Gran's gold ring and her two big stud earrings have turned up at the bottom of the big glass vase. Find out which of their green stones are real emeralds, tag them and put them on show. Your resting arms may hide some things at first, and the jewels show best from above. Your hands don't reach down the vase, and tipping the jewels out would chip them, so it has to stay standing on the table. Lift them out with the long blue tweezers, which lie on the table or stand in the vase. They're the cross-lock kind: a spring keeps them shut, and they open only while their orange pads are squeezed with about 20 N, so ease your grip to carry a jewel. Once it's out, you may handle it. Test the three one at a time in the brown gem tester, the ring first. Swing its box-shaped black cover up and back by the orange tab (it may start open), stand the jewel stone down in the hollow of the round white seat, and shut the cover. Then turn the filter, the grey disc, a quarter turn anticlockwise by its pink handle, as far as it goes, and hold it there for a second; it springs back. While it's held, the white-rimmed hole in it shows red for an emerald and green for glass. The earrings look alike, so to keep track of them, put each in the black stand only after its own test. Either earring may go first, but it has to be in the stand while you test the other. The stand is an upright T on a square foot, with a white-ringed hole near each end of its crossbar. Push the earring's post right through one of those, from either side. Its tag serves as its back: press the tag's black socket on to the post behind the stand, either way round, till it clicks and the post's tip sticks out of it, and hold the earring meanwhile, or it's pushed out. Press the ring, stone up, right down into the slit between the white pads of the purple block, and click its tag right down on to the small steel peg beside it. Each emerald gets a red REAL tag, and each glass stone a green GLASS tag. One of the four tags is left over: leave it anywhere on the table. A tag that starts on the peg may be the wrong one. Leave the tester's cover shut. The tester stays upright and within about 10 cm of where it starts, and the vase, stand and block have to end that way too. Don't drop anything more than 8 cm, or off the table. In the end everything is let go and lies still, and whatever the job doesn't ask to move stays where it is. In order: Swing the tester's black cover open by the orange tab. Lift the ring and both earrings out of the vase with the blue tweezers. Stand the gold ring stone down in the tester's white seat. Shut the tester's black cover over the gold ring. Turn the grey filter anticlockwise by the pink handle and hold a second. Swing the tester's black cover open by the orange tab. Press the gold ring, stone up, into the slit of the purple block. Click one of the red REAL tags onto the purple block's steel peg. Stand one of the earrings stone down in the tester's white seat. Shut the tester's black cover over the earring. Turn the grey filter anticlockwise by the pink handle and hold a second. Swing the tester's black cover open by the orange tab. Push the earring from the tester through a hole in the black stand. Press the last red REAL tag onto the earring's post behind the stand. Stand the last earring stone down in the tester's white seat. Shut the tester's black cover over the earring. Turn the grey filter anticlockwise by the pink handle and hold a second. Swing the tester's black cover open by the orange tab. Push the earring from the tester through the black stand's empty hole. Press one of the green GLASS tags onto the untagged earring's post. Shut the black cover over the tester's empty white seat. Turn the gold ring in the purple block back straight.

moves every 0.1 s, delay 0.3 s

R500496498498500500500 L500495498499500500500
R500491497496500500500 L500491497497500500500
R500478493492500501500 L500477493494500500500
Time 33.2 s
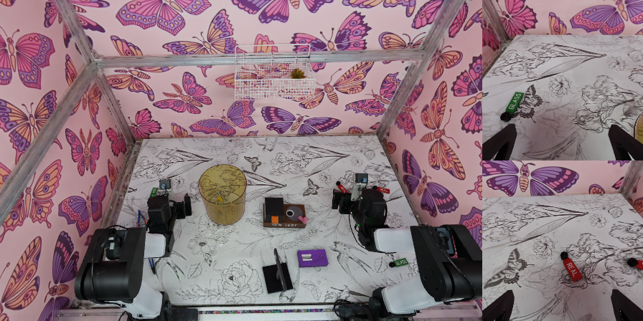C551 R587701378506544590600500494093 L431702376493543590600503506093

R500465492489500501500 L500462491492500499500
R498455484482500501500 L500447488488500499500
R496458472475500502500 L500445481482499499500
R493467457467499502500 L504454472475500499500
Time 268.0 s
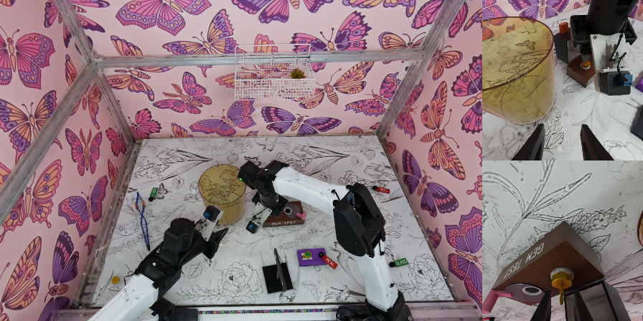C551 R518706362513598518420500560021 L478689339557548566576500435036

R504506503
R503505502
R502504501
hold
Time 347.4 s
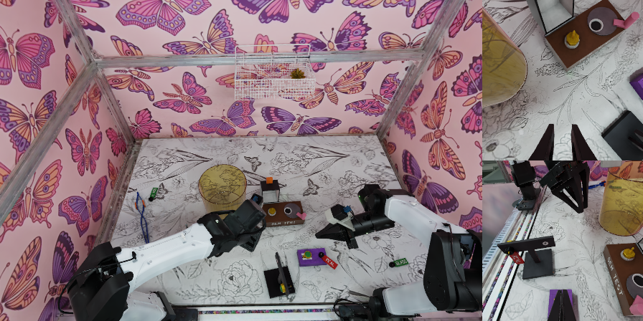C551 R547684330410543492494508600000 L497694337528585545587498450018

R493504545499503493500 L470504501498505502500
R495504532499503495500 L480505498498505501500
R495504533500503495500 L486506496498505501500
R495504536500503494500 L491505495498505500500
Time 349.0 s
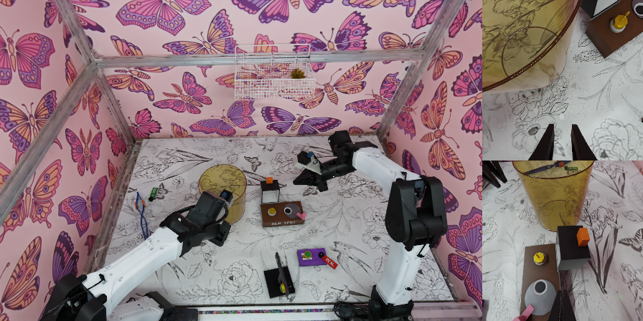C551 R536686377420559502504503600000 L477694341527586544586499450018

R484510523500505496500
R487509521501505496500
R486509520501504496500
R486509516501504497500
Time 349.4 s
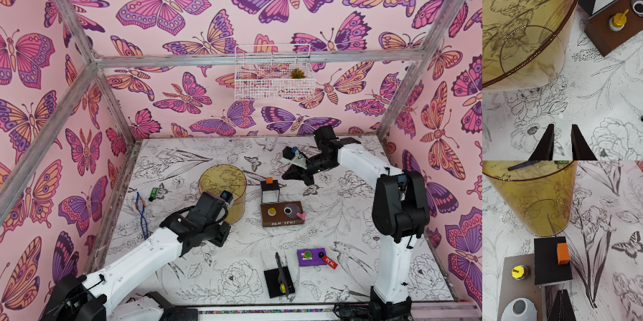C551 R528689385423564504507503600000 L477695340527586544586499449018

R488508515501503497500
R491507513501503498500
R492507514501503498500
R492507513501502498500
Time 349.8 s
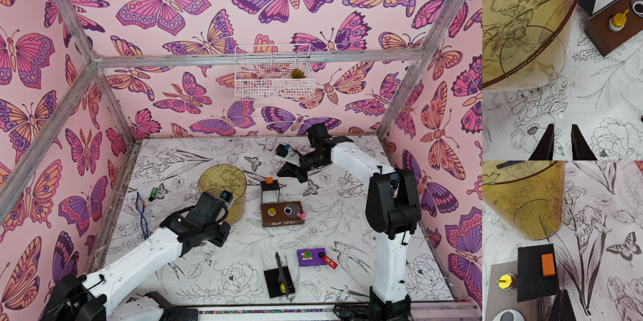C551 R524690388425565506509502600000 L477695340527586544586499449018

R491507513
R491506511
R494506508
R496505506
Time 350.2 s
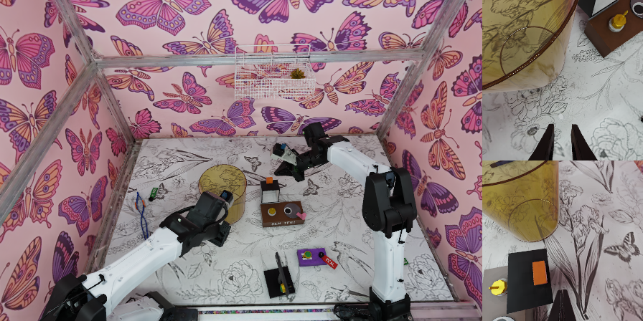C551 R522691391426567507511502599000 L477694341527586544586499449018

R497505507
R497505507
R497505506
R498504505
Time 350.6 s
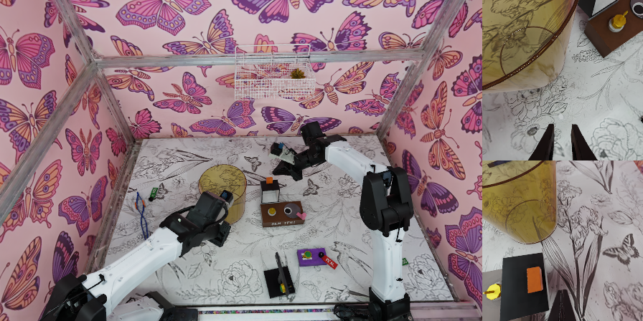C551 R521692391426567507511502599000 L477694341527586544586499449018

R498502503
R499500503
hold
hold
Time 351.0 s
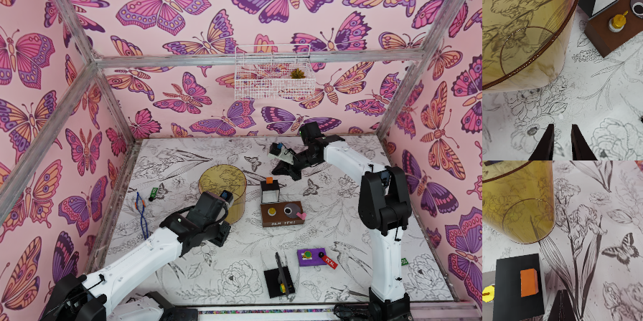C551 R521693392427567507512502599000 L477694341527586544586499449018

hold
hold
hold
R497503499
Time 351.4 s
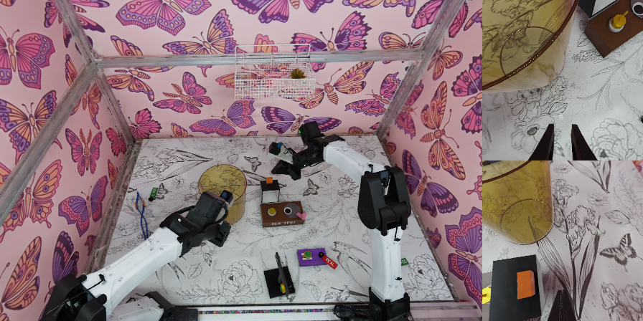C551 R520693393426567508512501599000 L477694341527586544586499449018

R495505499
R490510498
R487514497
R489512493499501499500
R493509490
R499501485
R502490483
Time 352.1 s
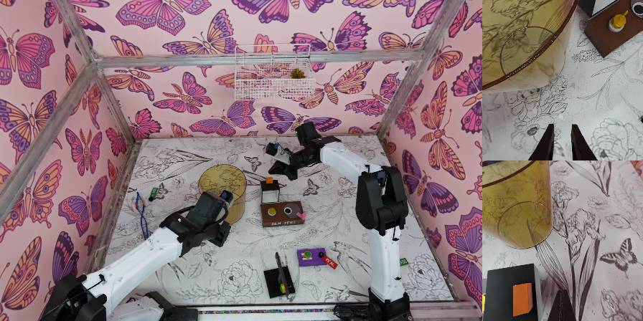C551 R517694393426567509511499599000 L477694341527586544586499449018

R504480477
R505474468
R504475463
R503477461
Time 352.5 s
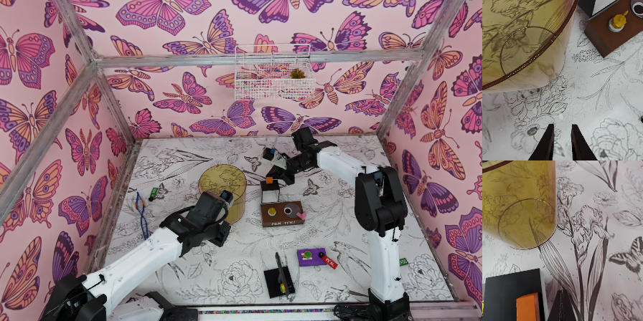C551 R516697390427568508512501599000 L477694341527586544586499449018

R503483460
R504488459
R504493459
R504497459
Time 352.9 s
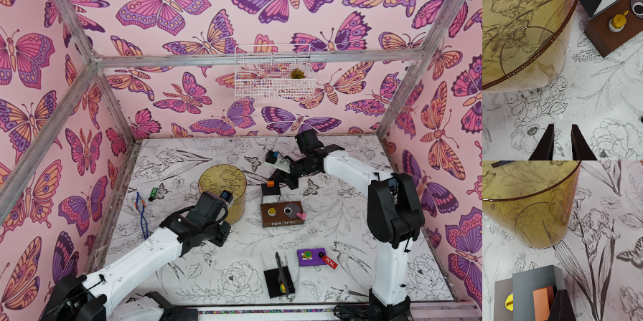C551 R517691381427568509513500599000 L477694341527586544586499449018

R504502461
R504505463
R504510465
R504513467
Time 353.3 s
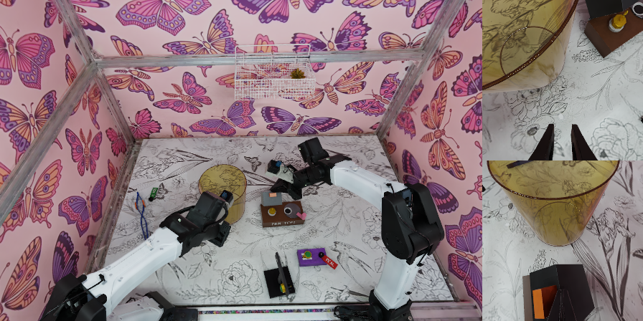C551 R518690370427568509512500599000 L477694341527586544586499449018

R504516472
R504517475
R503514482
R503511486
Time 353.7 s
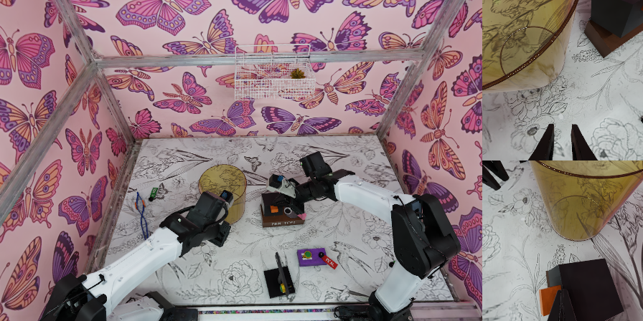C551 R518694359427568507511502599000 L477694341527586544586499449018

R502503492503501502500
R502498494503501502500
R505489494
R508481494
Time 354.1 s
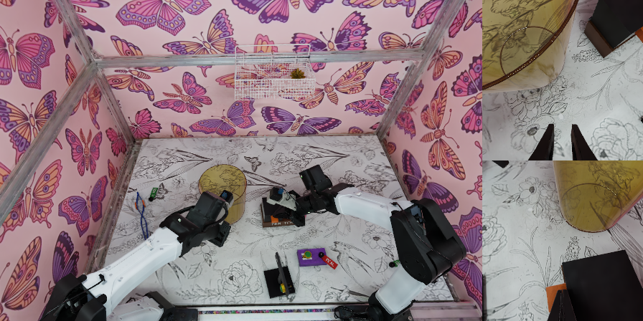C551 R519700353427568506512503599000 L477694341527586544586499449018

R509476493
R509474494
R506479496
R506486497
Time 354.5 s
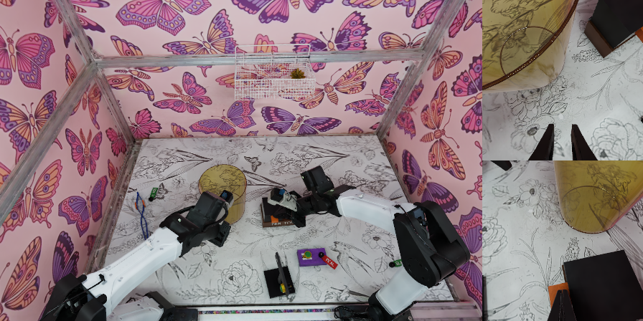C551 R520698352427568507512502599000 L477694341527586544586499449018

R506491497
R505492498
R505491499
R505491499
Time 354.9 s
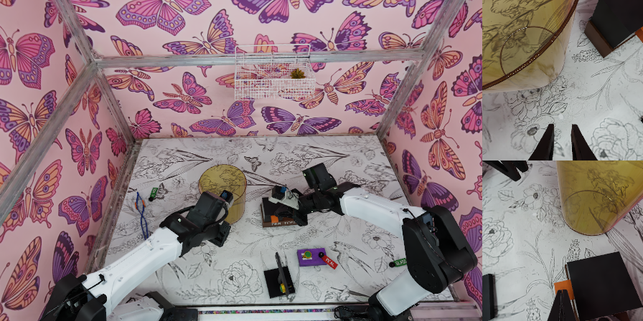C551 R520695351427568507512503599000 L477694341527586544586499449018

R503491499
R501493499
R500498498
hold
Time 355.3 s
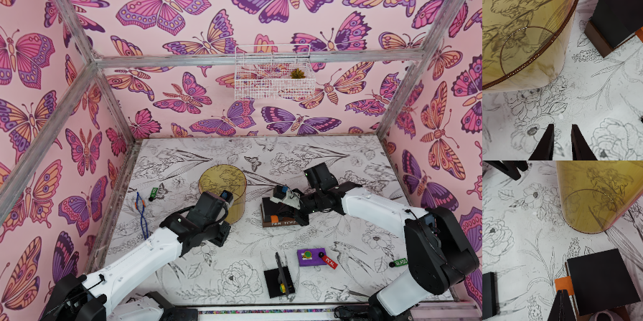C551 R521694351427568508513502599000 L477694341527586544586499449018

hold
hold
R500500499499502500510
R501500500499504499510
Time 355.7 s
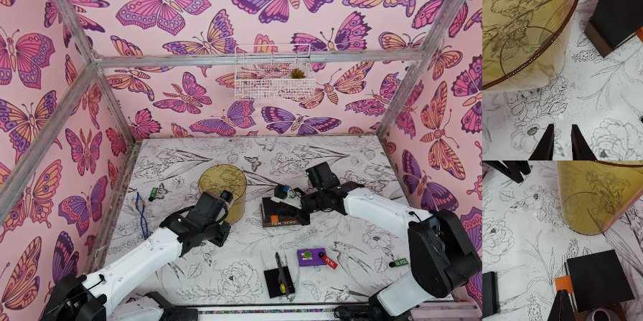C551 R521693351427568508512501599000 L477694341527586544586499449018

R503498500498508499508
R505498500497513498500
R508499501495519497500
R510500503494524495500
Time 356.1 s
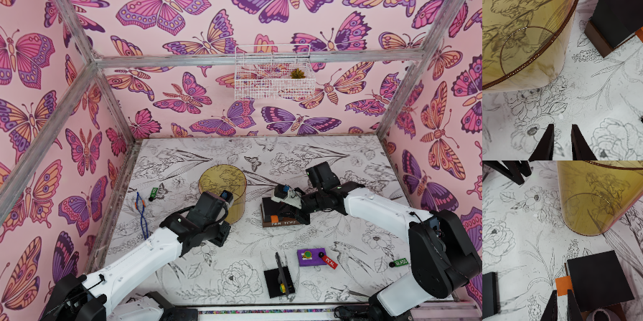C551 R521692351426567509513501599009 L477694341527586544586499449018

R511500505494527495500
R510500505493529495500
R512500506493530495500
R512500507493531495500
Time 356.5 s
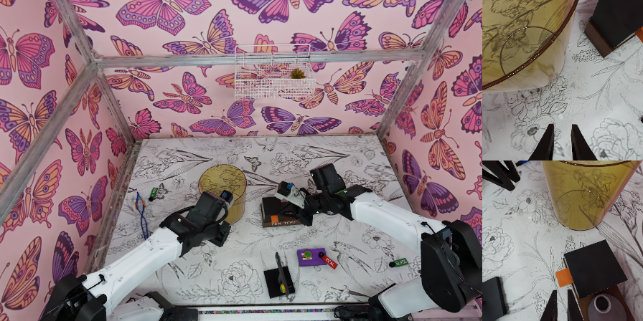C551 R524689350430569518530505595009 L477694341527586544586499449018

R514500507493531495500
R515502505493532494500
R516503504492532494500
R517502504492532494500
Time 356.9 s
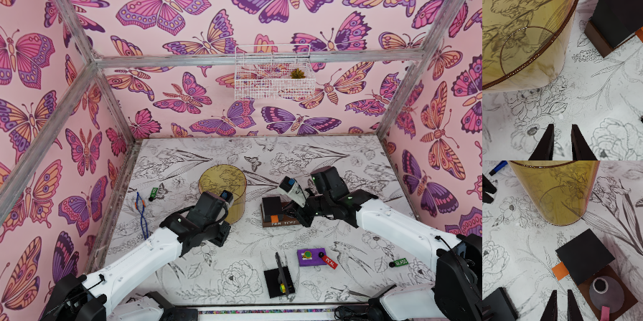C551 R526686351438572531553509584009 L477694341527586544586499449018

R518502505493533494500
R517501507494533494500
R516502508495533495500
R516505509496533495500
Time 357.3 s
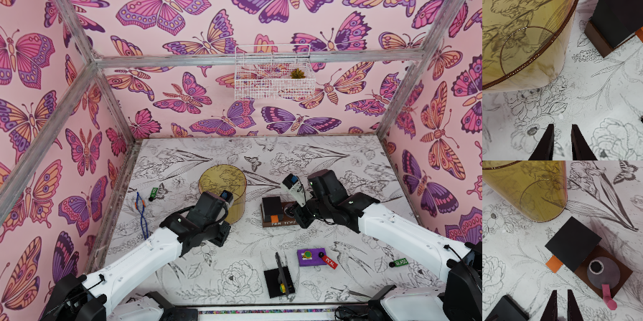C551 R529687350450578538571512569009 L477694341527586544586499449018

R517512508496533495500
R516517508496533494500
R516520508496533494500
R516521508496533494500
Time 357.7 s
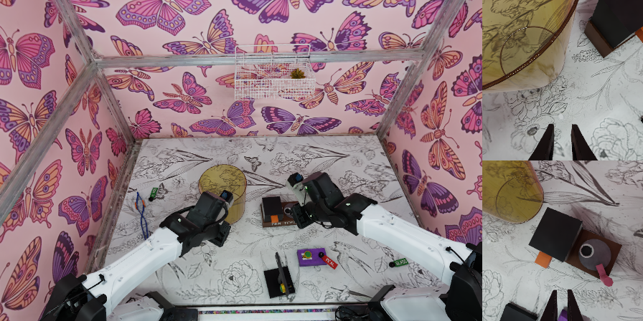C551 R533688350464583543587513547009 L477694341527586544586499449018

R517519508497533494500
R516518508498532494500
R516518508498532494500
R516518507498531494500
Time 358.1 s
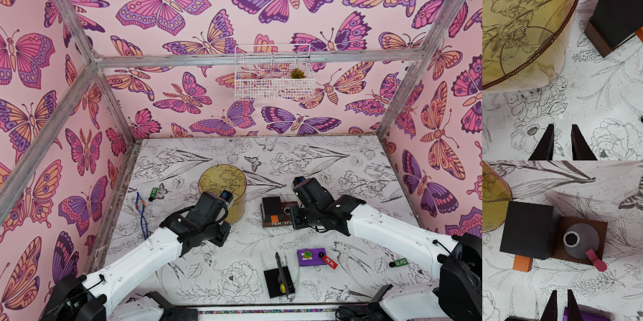C551 R536696350482588544598511518009 L477694341527586544586499449018

R513512506500524494500
R513511505501522494500
R512510505501520494500
R512510505501519494500
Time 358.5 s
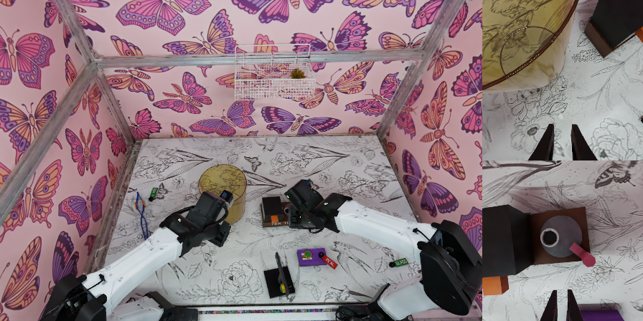C551 R539701350495591541600508494009 L477694341527586544586499449018

R510508504501515494500
R510507504501514494500
R509507504502514494500
R510508504501514493500
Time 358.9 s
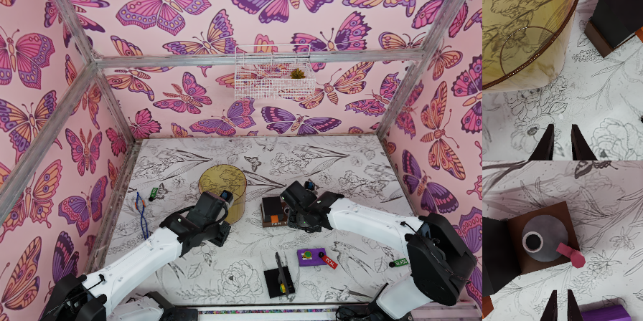C551 R541705350504593538597506477009 L477694341527586544586499449018

R510507504502511493500
R509505504502509493500
R509504504502508493500
R508503504503507493500
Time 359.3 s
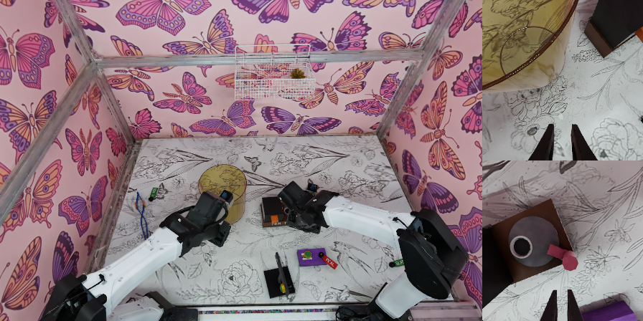C551 R542706350508593535595504468009 L477694341527586544586499449018

R507503504503505493500
R507502504503504494500
R506501504503503494500
R506501504503503494500
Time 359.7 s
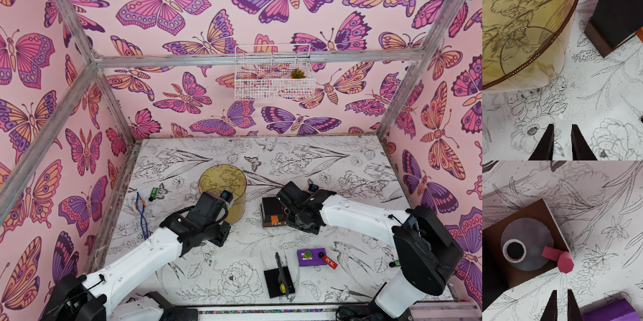C551 R543707350510594534593503462009 L477694341527586544586499449018

R506501504503503494500
R506501504503502494500
R505500503503501495500
R503499502502501497500
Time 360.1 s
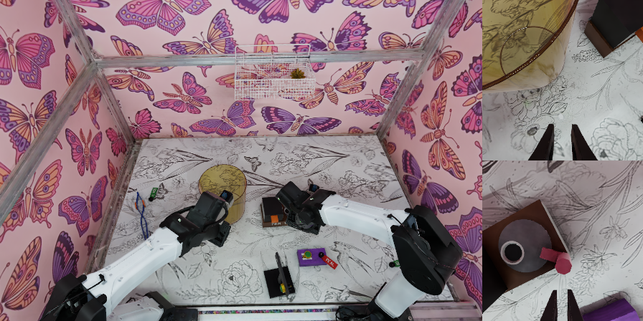C551 R543708350512593534592503461009 L477694341527586544586499449018

R502499501
hold
hold
hold
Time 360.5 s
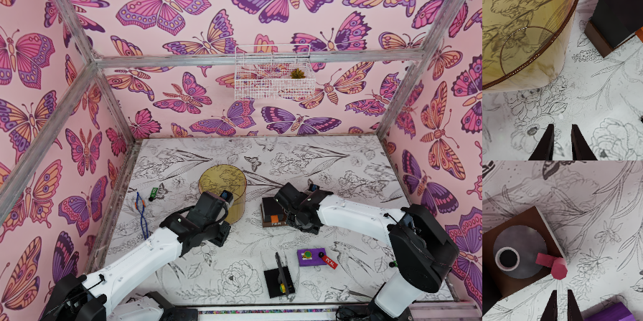C551 R544708351516592536592499460009 L477694341527586544586499449018

hold
R500502502
R500504504
R502505509
R502506514500498501500
R504504518501493502500
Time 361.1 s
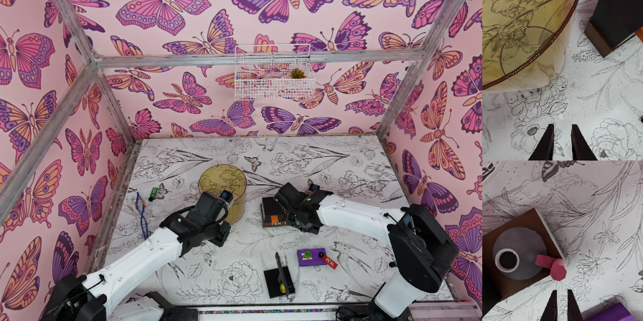C551 R545708351517592536591499459009 L477694341527586544586499449018

R506501520501488502500
R505500520501484502500
R504501519501481502500
R502501519501479502500
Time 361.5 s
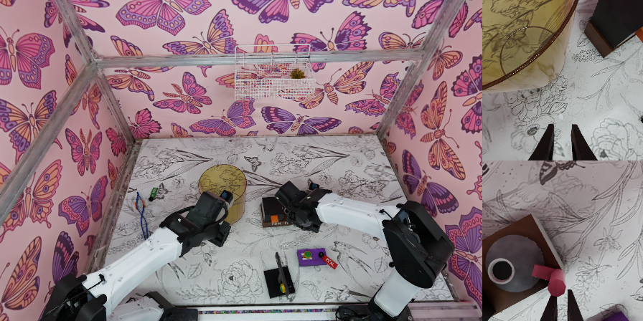C551 R546710354518592536592497461009 L477694341527586544586499449018

R500500520501477503500
R498498520501474503500
R496498518502472504500
R494499516502470504500
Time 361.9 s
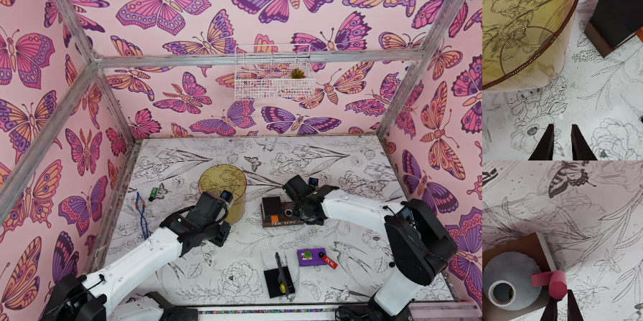C551 R549710360512592537597496477009 L477694341527586544586499449018

R493498514502469504500
R492496515503469504500
R491496515504468504500
R489496515504468505500
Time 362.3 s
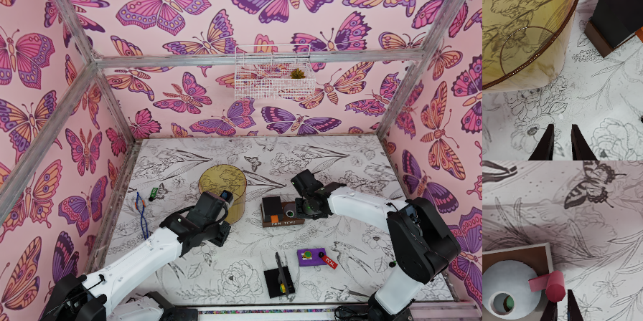C551 R550711363504593536600496497009 L477694341527586544586499449018

R488496515504468505500
R487496515504468505500
R486496516504468505500
R486494515504475505500
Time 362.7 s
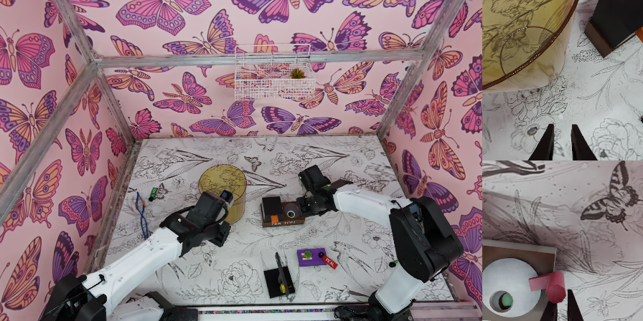C551 R550711366494594535597497524009 L477694341527586544586499449018

R485493516504475506500
R484493515504473506500
R485493514503475506500
R486494511503477506500
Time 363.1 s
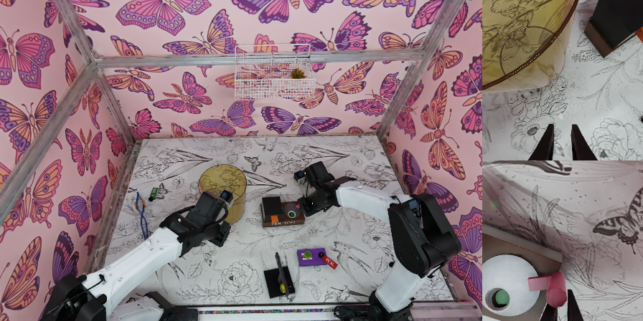C551 R550712368487594532589497546009 L477694341527586544586499449018

R488494508503484506500
R488494507503489506500
R489494506503492507500
R489494506503494507500
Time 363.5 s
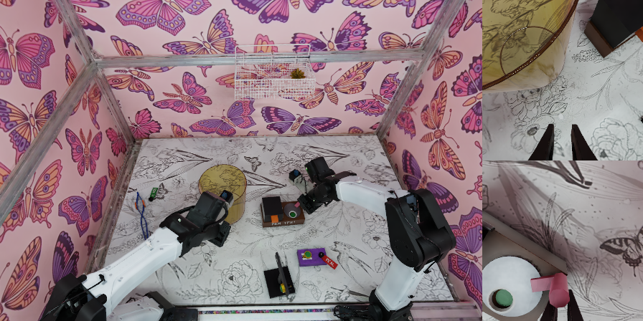C551 R548712370481594528578498562009 L477694341527586544586499449018

R489494506503495507500
R489494506502496507500
R490495506502496507500
R491495505502497506500
